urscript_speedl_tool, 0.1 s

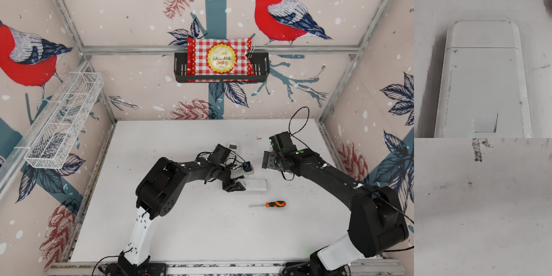R 291 758 505, 13 83 55, 98 -1 -22, 85. L 152 847 459, 76 64 -1, 0 -2 -100, 55. Camera 885, 0 77 64, 100 0 0

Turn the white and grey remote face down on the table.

speedl(in_tool([-0.006, 0.001, 0.005, 0.00, 0.00, 0.00]), a=5) # right
rq_move(19) # right
speedl(in_tool([0.002, 0.005, 0.003, 0.00, 0.00, 0.00]), a=5) # left
rq_move(140) # left
